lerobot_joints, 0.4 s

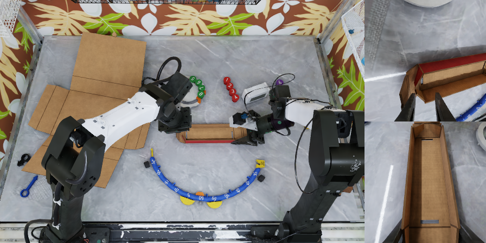R joints -1 115 63 -38 -48 -92, 330 -186 13, 0 75 -67, 100 0 0, 60. L joints -38 121 92 -47 14 -40, 332 -11 52, 3 -34 -94, 0 -94 34, 22. Camera -4 -2 854, 41 -1 -91, -1 -100 0
{"right_j1.pos": -1.2, "right_j2.pos": 115.0, "right_j3.pos": 62.9, "right_j4.pos": -38.1, "right_j5.pos": -48.2, "right_j6.pos": -92.1, "right_grip.pos": 64, "left_j1.pos": -38.1, "left_j2.pos": 120.9, "left_j3.pos": 91.8, "left_j4.pos": -46.9, "left_j5.pos": 14.1, "left_j6.pos": -40.5, "left_grip.pos": 23}

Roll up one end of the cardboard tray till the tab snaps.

{"right_j1.pos": -1.1, "right_j2.pos": 114.9, "right_j3.pos": 62.2, "right_j4.pos": -36.9, "right_j5.pos": -46.2, "right_j6.pos": -91.9, "right_grip.pos": 60, "left_j1.pos": -38.7, "left_j2.pos": 123.1, "left_j3.pos": 91.7, "left_j4.pos": -45.2, "left_j5.pos": 14.8, "left_j6.pos": -41.7, "left_grip.pos": 24}
